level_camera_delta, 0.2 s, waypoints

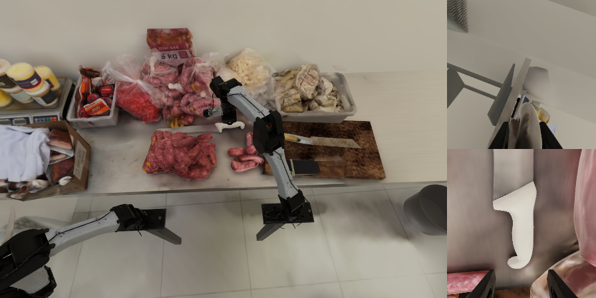R 24 824 635, 7 98 20, -7 -19 98, 53. L -808 899 -7, -87 19 46, -31 -93 -19, 30. Camera 915, -1 87 49, 100 1 0

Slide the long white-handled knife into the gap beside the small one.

R500500500500500500501 L490556519499502501470
